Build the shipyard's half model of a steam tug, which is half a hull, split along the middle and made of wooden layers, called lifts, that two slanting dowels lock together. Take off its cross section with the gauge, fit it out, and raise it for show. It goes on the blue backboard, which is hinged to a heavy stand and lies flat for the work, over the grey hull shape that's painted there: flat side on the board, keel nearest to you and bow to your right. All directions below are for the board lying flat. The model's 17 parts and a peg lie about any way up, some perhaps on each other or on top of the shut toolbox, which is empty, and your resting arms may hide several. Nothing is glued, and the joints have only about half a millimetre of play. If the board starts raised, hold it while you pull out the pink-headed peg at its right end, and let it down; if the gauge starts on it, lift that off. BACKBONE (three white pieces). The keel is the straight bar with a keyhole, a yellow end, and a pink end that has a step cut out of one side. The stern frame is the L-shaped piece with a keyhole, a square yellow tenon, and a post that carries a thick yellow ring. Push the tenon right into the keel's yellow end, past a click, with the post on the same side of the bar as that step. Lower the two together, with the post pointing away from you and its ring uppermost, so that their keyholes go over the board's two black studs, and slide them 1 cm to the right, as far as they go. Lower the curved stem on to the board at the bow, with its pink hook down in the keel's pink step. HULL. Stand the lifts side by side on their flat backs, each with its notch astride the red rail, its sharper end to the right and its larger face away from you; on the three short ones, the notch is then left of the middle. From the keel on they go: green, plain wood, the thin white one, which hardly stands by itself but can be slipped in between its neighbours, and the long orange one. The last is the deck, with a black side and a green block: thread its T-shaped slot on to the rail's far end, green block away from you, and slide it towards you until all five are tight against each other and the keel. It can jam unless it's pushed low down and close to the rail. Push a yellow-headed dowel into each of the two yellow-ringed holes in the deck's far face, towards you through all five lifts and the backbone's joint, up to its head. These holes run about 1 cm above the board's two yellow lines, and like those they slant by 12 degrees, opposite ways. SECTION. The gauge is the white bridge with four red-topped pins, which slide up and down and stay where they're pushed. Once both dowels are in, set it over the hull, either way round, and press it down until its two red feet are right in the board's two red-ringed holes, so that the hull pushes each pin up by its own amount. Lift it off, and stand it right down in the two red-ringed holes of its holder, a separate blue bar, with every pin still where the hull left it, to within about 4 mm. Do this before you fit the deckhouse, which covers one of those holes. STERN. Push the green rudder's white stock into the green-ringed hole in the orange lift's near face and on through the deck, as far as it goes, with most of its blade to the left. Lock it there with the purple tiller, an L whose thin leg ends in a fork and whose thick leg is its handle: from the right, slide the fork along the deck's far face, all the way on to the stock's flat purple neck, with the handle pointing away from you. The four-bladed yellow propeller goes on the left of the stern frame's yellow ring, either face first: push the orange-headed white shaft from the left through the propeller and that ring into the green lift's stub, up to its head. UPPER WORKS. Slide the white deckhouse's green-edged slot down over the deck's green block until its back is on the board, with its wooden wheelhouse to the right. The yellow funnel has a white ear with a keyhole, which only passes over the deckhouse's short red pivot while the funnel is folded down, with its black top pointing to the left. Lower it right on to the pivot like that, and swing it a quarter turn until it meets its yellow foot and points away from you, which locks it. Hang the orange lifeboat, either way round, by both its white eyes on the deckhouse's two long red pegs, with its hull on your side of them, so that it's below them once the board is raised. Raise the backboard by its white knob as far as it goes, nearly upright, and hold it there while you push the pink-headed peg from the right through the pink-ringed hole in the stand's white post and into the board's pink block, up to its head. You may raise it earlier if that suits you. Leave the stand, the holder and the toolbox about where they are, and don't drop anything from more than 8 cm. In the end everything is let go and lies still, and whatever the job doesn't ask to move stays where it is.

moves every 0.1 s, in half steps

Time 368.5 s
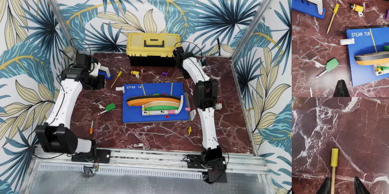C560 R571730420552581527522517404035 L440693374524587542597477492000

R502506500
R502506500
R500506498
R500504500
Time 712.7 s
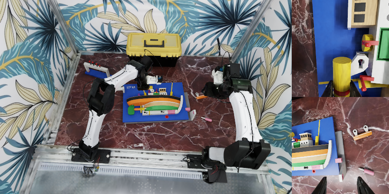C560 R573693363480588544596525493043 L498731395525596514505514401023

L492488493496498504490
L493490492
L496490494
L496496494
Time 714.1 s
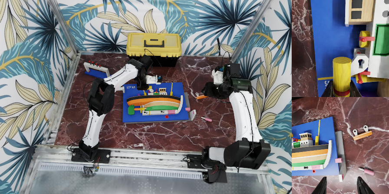C560 R573693363480588544596525493043 L497730394523596513505512401023

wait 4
L502504500
L502506500
L502508500
L502512500
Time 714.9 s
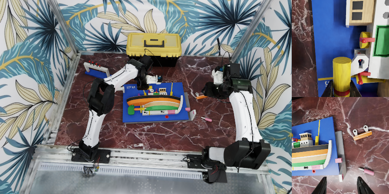C560 R573693363480588544596525493043 L497730395524596514505513401023

L500514498
L498516498
L498518496
L498516498
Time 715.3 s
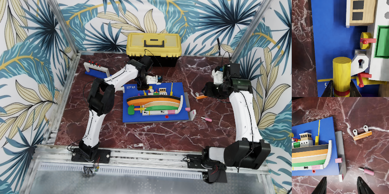C560 R573693363480588544596525493043 L497731395524596514505513401023

L498520496
L498524496
L496524496
L496524498
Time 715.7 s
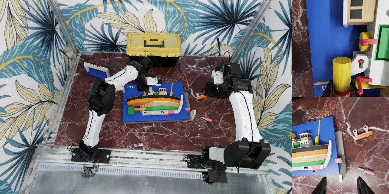C560 R573693363480588544596525493043 L497733394524596513505512401023

L496524500500500502490
L494522498
L494518498
L496516498
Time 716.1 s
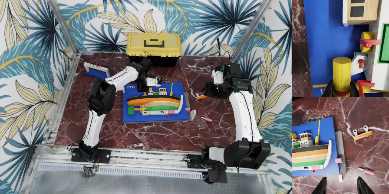C560 R573693363480588544596525493043 L497735394524596514505513401023

L496512498
L494512498
L496510498
L496508498
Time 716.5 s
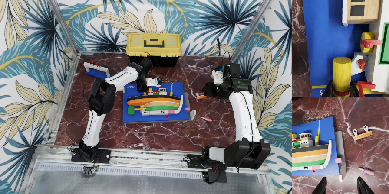C560 R573693363480588544596525493043 L497735394524596514505513401023

L496508498
L496508498
L496508498
L496506498
L496506498
L496506498
L492514495496500504490
L489522491492500507490
L489520489492500507490
L491520489492502507490
L494518494494510504490
L496516500494520504490
L500514504494530504490
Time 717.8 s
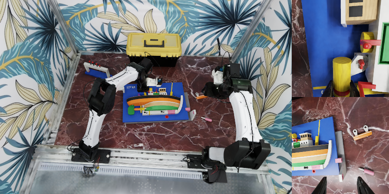C560 R573693363480588544596525493043 L497735395524596513501514401023

L502512506494534504490
L502512506496536504490
L504512506496538502490
L504512506496538502490
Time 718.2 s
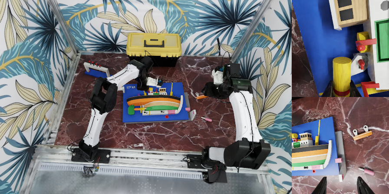C560 R573693363480588544596525493043 L499735396525596508485513402023

L504512506496538502490
L504512506498538502490
L506512506498538502490
L506512506498538502490
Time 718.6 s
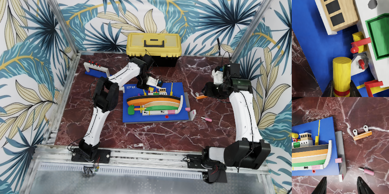C560 R573693363480588544596525493043 L500735397526596504468513406023

L506512506498538502490
L506506506498528500490
L506500504500518498490
L504500502500510498490
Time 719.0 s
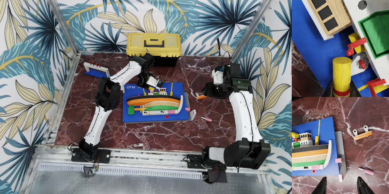C560 R573693363480588544596525493043 L501735398527596501457513411023

L502500502500506498490
hold
hold
L502500500498504498517
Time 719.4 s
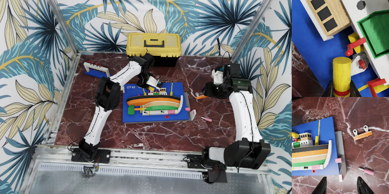C560 R573693363480588544596525493043 L501735398527596501455513412023

L502500500498502498517
L502500500498502498515
L502488502
L502488502
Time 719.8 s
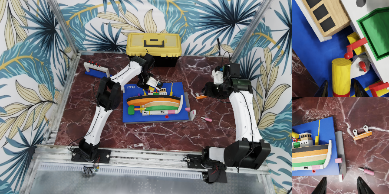C560 R573693363480588544596525493043 L501737398526596500454512412038

L502490502
L502490502
L502490500
L502492498
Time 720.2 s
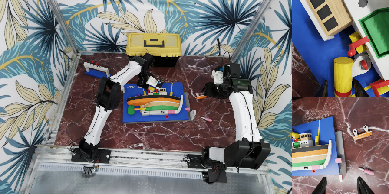C560 R573693363480588544596525493043 L501736399527596500454513412038

L502494498
L498480498
L492466501
L486448497502492500500
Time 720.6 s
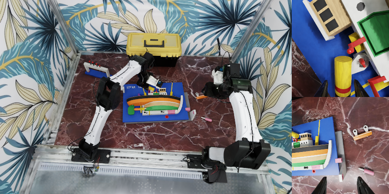C560 R573693363480588544596525493043 L501734399528596500454513412038

L478438493502486500500
L471450480502466500500
L468456470504446498500
L472466470508436497500
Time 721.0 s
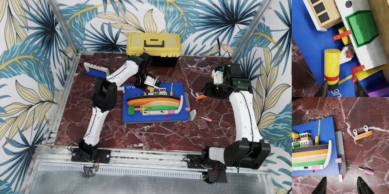C560 R573693363480588544596525493043 L496731393526597499467508406038

L481474485514432497500
L492484501516440495500
L496488504516448495500
L502484506516460495500
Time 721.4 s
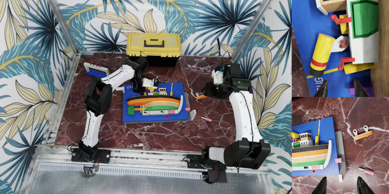C560 R573693363480588544596525493043 L492732390524597506494508401038

L505478508516470497500
L507474510516480497500
L507472510514488497500
L507474508512492497500
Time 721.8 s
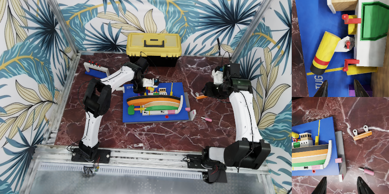C560 R573693363480588544596525493043 L492732390524597510503510401038

L504476506512494499500
L504476506512496499500
L504478504510498499500
L502486504508498499500
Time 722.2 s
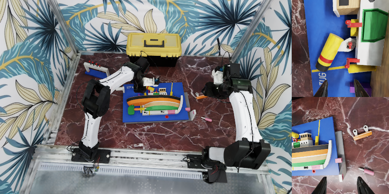C560 R573693363480588544596525493043 L493729391524596515504514401038

L500496502
L498504500
L500504500
hold
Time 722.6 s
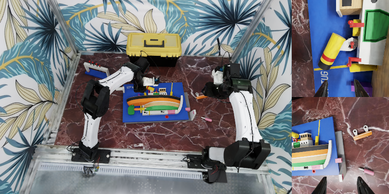C560 R573693363480588544596525493043 L492729391524596517505516401038

hold
L502502498498502500461
L502502500498502500461
L500502500498502500483
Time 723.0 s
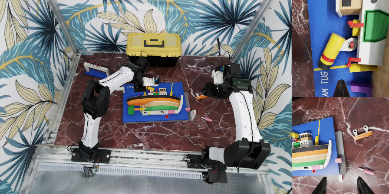C560 R573693363480588544596525493043 L493729391524596517505516401000

hold
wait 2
L504514502
L508528503
L508536503
